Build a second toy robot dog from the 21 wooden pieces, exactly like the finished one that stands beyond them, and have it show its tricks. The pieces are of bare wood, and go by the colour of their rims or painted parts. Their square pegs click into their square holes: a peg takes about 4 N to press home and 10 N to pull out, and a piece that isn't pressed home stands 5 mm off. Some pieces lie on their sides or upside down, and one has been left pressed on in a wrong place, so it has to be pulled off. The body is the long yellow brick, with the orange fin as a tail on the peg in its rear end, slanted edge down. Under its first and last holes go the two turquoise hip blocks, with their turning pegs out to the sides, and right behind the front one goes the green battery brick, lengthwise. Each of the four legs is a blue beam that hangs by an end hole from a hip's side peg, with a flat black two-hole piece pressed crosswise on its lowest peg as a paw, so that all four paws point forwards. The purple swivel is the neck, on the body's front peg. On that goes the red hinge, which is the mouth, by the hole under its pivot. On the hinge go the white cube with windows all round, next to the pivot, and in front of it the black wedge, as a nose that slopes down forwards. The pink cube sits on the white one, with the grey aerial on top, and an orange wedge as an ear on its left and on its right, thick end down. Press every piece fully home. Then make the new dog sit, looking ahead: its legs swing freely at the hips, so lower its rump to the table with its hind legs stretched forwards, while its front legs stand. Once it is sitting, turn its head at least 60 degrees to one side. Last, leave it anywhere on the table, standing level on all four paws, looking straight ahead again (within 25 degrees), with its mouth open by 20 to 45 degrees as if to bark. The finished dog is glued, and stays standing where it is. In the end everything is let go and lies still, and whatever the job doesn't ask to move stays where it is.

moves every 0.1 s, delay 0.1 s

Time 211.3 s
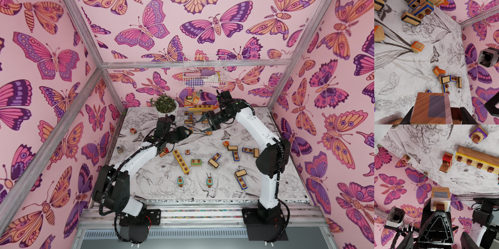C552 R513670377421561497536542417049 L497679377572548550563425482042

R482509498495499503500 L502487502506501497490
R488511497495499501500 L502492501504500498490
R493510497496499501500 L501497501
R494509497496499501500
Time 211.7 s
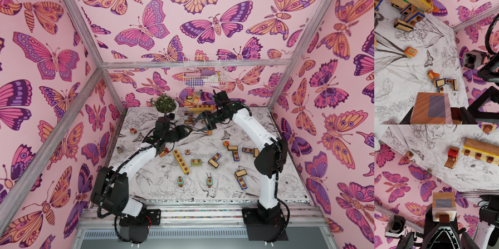C552 R508670377419559497534542416049 L498675377574543553561424477042

R495508497497499501500
R495505497497499501500
R495504497498499501500
R495503497
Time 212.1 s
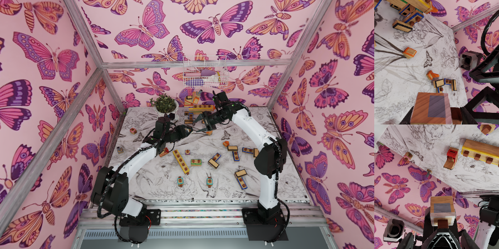C552 R508671377419559496534541415049 L498675377574542553560424477042

R497503498
R498503499
R500502500
R500502501
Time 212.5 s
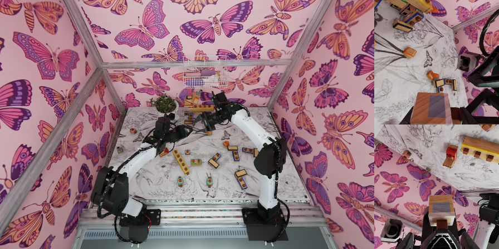C552 R507671376419558495534540415049 L498675377574542553560424477042

hold
hold
hold
hold
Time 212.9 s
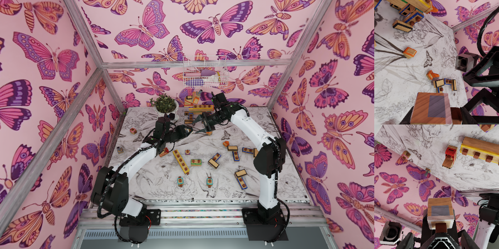C552 R507672376419558495534540415049 L498675377574542553560424477042

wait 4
R496499501503500501500
R492500503505500502500
R484506501506500502500
R479511498505500502500
R479511496504500501500
R482507498503501500500
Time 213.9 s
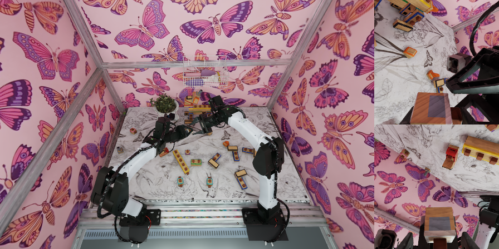C552 R502676375418557494535541416049 L498675377574543553561424477042

R489502501503501500500
R493504502503501499500
R497505503
R499505503
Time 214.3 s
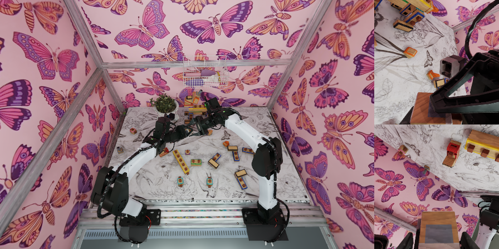C552 R498677374417556494536543417049 L498675377573543553561424477042

R500506503
R500506503
R500506503
R500506503
R500505502
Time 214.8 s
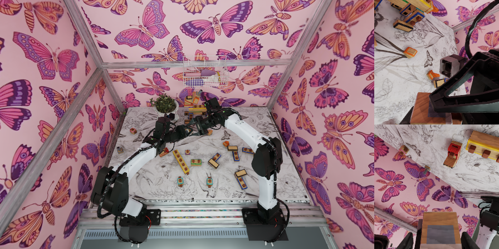C552 R498677374418556494536544417049 L498675377573543553561424477042

R500504501
R500503500
R500502500
hold
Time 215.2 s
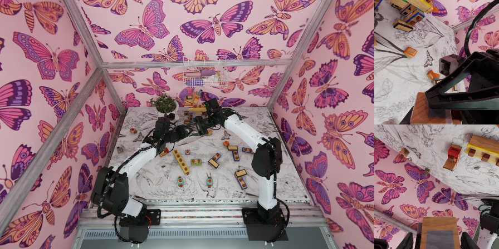C552 R498678375418558496535544417049 L498675377573543553561424477042

hold
hold
R500499500499500500460
R500499500499500500460
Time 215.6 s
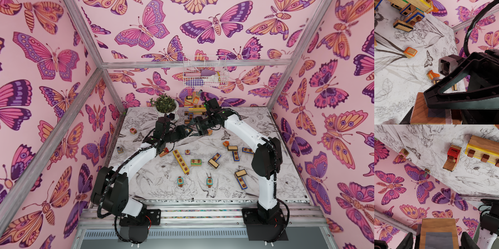C552 R498678375419558496535544417040 L498675377573543553561424477042

R500499500500500500469
R500499500500500500470
R500499500500500500470
L501500500500501500519
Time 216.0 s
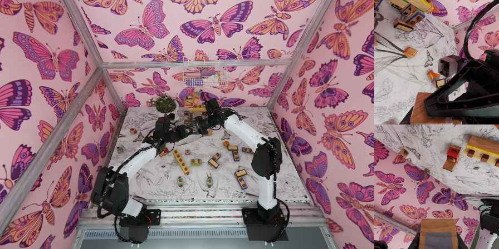C552 R498678375419558495535543417031 L498675377573543553561424477042

L501500500500501500519
L501500500500501500517
R500498499
R500497500
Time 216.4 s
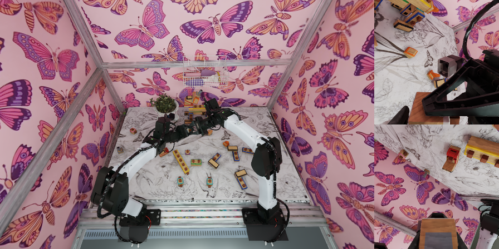C552 R498679375419558495535543417031 L498675377573543553561424477059

R500497500
R500497499 L496499493498502501500
R500497500 L490498487497502501500
R500497500 L480489482499501500500
R500497500 L470479480502500500500
R508503500499501496490 L476486485
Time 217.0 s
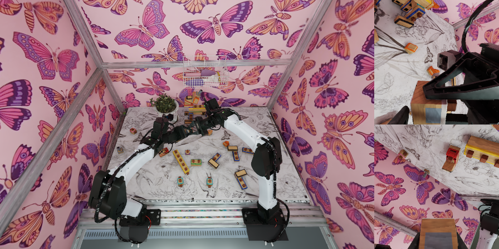C552 R498679375419558495535543417031 L495673374574543552560424478059

R516509501497503492490 L488496491
R522529506493507484490 L498508495
R527549511490510477490 L500512498497501501500
R531571515486513469490 L499511499
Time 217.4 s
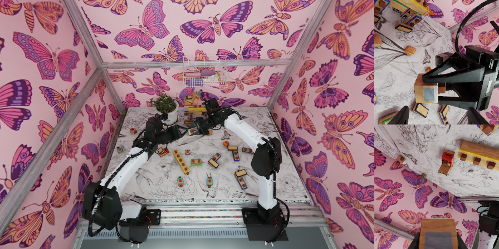C552 R500681375423564495536538415031 L490668371574541553560424475059

R535585516483515464490 L499510500
R535586516482516464490 L499507501
R535581515483516465490 L500503502
R528568515487513472490 L500502502
